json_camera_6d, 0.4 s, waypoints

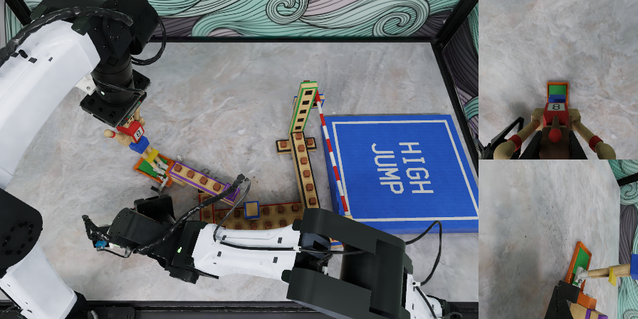R -194 97 701, -46 -28 84, -5 -94 -34, 0. L -218 -82 618, -22 33 92, 46 -80 40, 26. Camera 717, 0 -45 -89
{"right": {"position": [-0.194, 0.097, 0.701], "rotation": [-0.884, 0.204, -0.420, -0.054, -0.938, -0.342], "gripper": 0.000}, "left": {"position": [-0.218, -0.082, 0.618], "rotation": [-0.861, -0.508, -0.027, 0.457, -0.795, 0.398], "gripper": 0.026}}

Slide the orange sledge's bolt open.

{"right": {"position": [-0.192, 0.097, 0.715], "rotation": [-0.889, 0.200, -0.412, -0.047, -0.934, -0.353], "gripper": 0.000}, "left": {"position": [-0.218, -0.082, 0.618], "rotation": [-0.863, -0.504, -0.027, 0.453, -0.797, 0.400], "gripper": 0.012}}
